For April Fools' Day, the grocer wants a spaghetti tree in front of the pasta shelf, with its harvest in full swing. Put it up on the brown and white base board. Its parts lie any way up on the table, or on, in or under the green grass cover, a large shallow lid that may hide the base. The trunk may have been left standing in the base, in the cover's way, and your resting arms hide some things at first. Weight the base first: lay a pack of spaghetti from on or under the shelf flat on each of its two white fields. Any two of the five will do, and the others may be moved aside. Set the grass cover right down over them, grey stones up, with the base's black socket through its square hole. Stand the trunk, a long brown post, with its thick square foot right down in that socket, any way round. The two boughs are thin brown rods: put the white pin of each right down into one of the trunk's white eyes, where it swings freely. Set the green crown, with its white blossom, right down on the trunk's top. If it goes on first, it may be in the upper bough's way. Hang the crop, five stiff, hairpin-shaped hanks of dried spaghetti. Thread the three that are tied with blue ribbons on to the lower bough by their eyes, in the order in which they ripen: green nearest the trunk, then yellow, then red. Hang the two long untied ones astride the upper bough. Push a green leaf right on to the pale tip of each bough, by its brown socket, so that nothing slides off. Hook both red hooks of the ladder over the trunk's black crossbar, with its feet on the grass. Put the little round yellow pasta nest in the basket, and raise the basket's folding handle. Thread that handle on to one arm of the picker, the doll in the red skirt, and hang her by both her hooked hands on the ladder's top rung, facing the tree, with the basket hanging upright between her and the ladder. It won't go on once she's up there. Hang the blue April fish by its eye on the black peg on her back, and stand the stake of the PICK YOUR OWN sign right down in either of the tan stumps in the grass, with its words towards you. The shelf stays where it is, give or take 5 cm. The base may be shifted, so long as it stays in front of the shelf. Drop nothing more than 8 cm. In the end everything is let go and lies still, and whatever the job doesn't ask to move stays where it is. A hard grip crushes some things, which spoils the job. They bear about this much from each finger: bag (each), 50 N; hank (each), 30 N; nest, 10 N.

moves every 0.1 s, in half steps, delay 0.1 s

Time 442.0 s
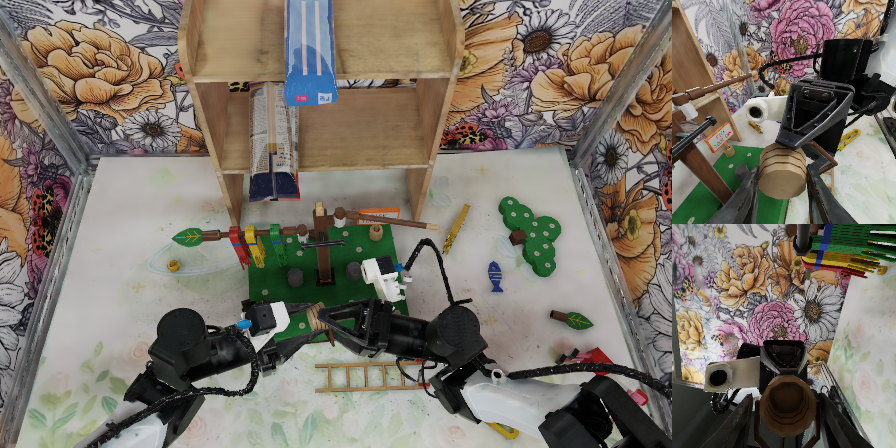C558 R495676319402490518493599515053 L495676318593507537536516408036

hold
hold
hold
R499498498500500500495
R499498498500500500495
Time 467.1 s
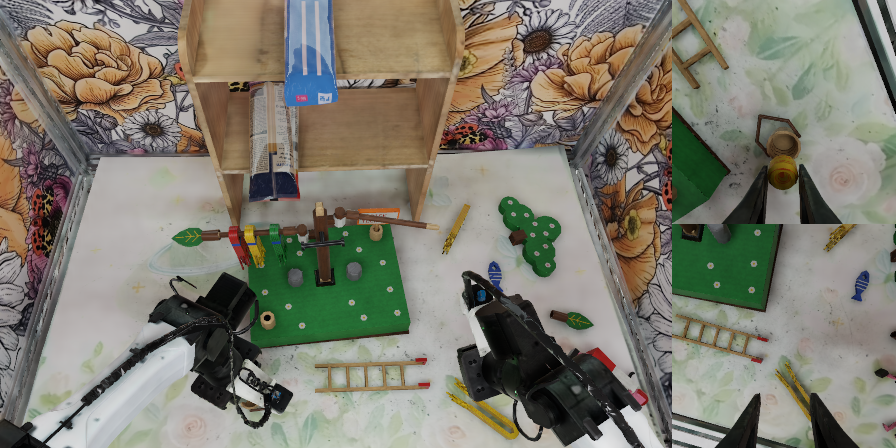C558 R555693311487588546595498531040 L466715301522597489451501413023

R524502502496514501500
R548504504492530499500
R569504506489544498500
R576506501488548497500
R577506500485548496500
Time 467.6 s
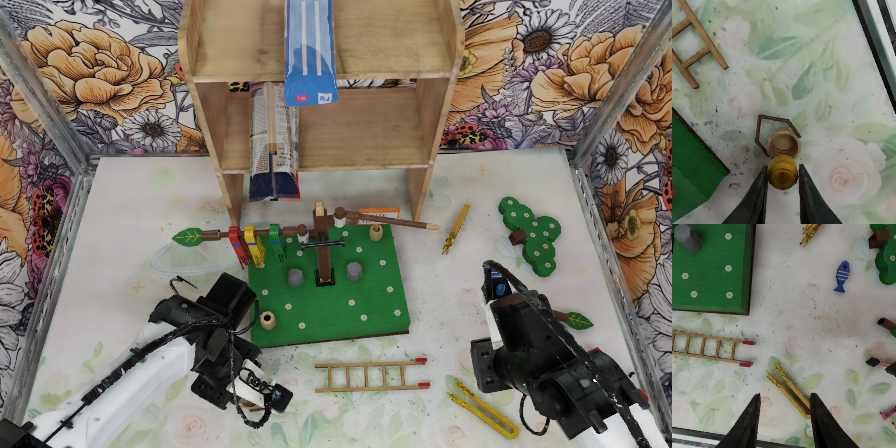C558 R563693313494589546599499515040 L466715301522597489451501413023

R577504500485548496500
R577498510490550497500
R573492518494552499500
R564492535500548500500
R553494550504546502500
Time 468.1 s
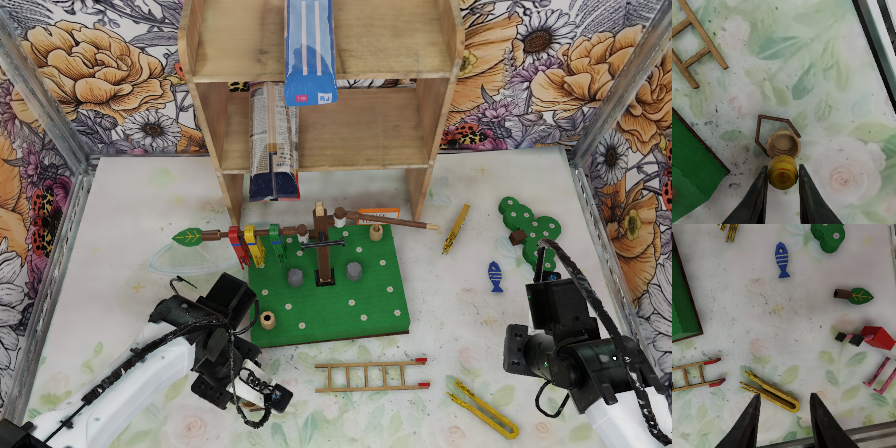C558 R578695315510591540598498482040 L466715301522597489451501413023

R528502571508536501500
R510506587511528502500
R499500578513520500500
R488502581513514500500
R480504583512510499500
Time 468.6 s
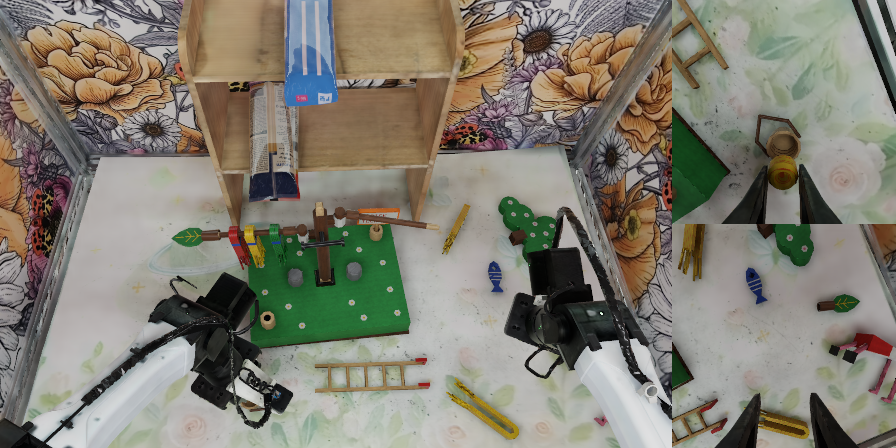C558 R583698327517591538592498462040 L466715301522597489451501413023

R471510592512508499500
R470518593510506500500
R470518593512508499500
R471514594512508499500
R468514597510506497500
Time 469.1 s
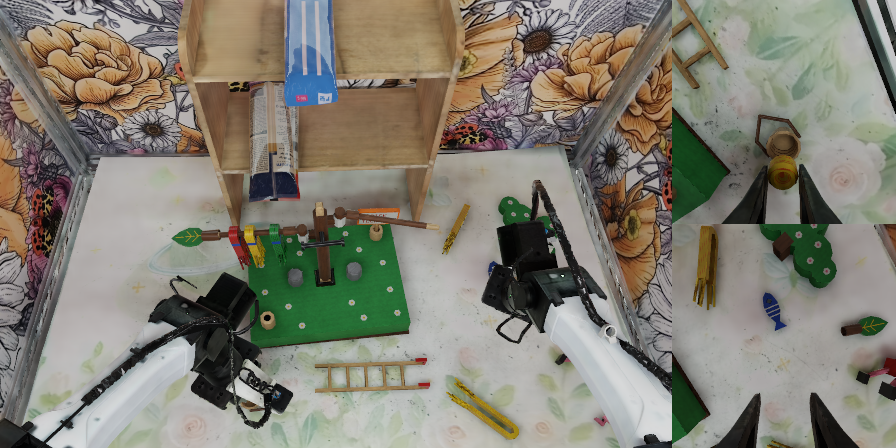C558 R578704342519590540591499458040 L466715301522597489451501413023

R469516596510506497500
R470518593509508498500
R469520588509508498500
R469522588508506497500
R468522587508506497500
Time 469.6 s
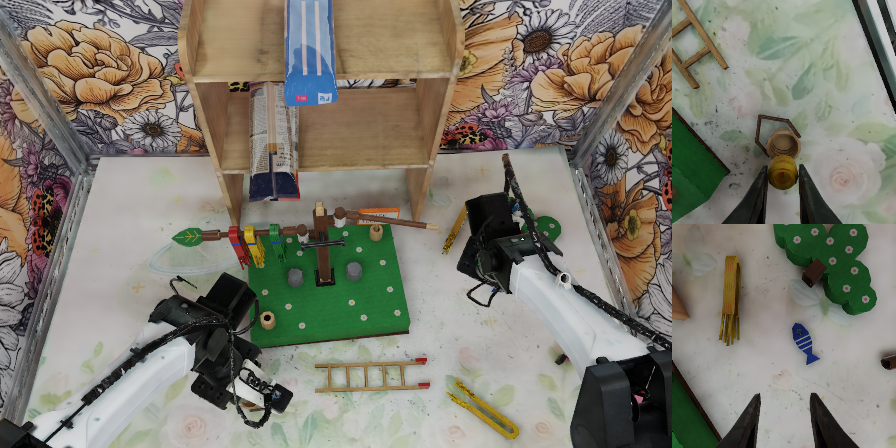C558 R572710359521588542589500455040 L466715301522597489451501413023

R470522583505504496500
R474520575505504496500
R477518562503504498500
R486510541
R487510532
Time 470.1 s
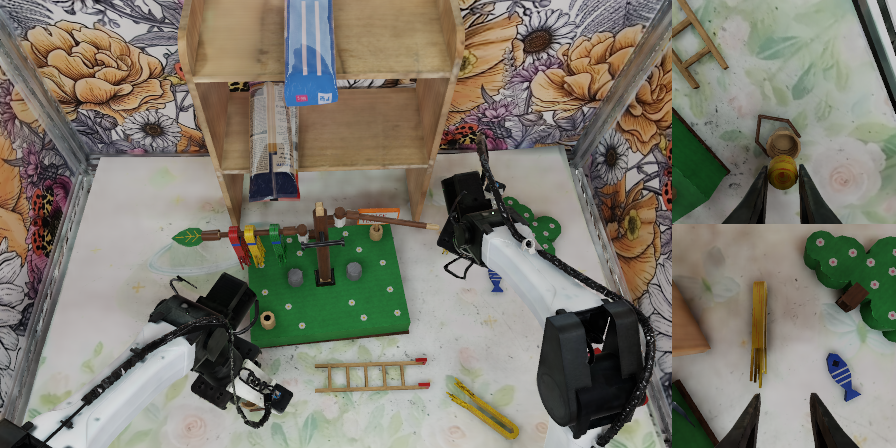C558 R567715373522587544588501453040 L466715301522597489451501413023

R487508530
R486510531
R487514522499502496500
R489512516
R490510513499500496500
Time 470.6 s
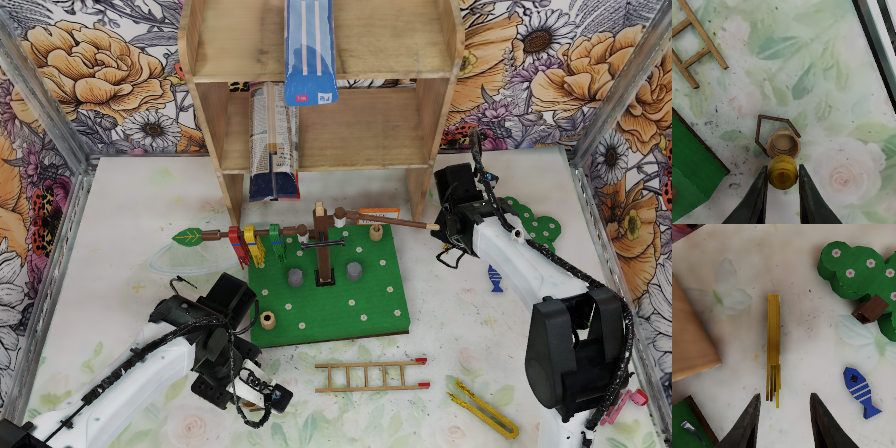C558 R565716379522586545588502452040 L466715301522597489451501413023

R490508517
R489508516
R489508518499498498500
R491506512
R492506506
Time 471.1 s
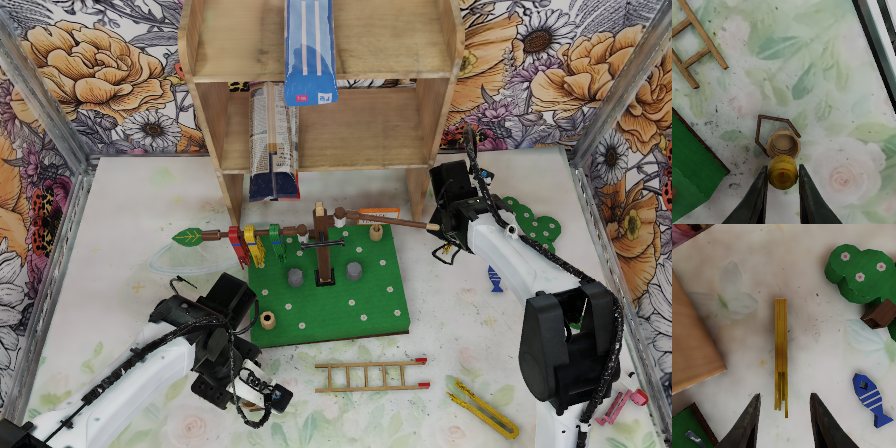C558 R564717382522586546588503452040 L466715301522597489451501413023

R492504503
R494506502
R494506502
R494506502
R494506499
R496506498
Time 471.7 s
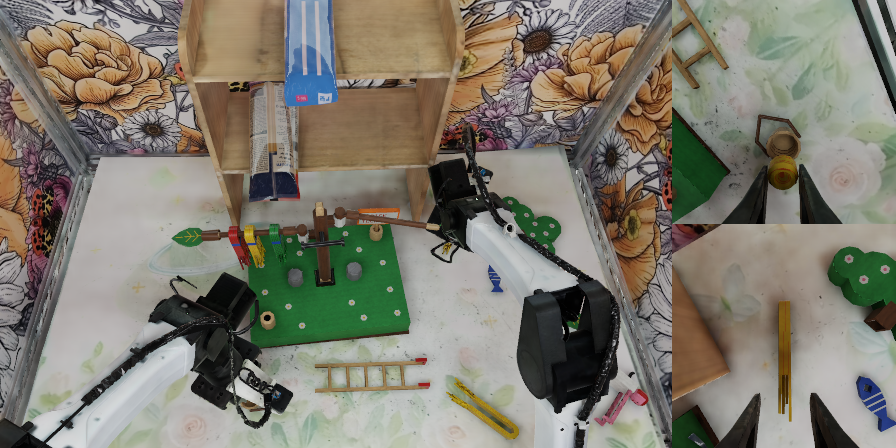C558 R563717383522586546588503452040 L466715301522597489451501413023

R499502496
hold
hold
hold
hold
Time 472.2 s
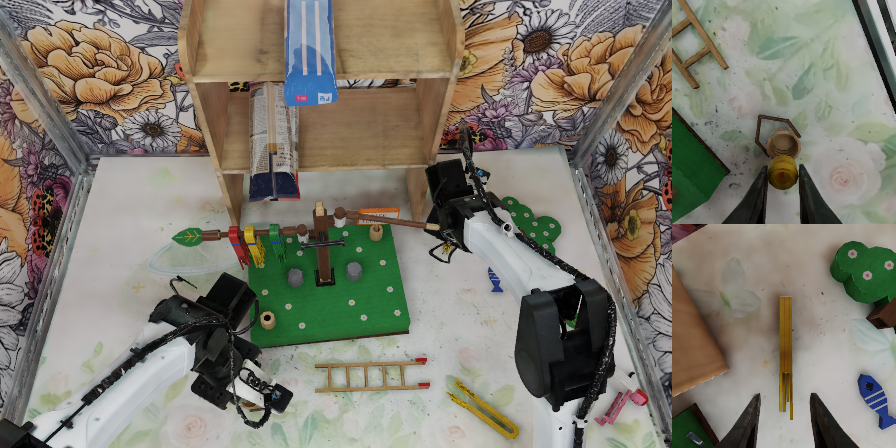C558 R563718382522587545588502453040 L466715301522597489451501413023

hold
L503514510503500498500
L504526519508500497500
L504528519508500497500
L499534508
L496532501
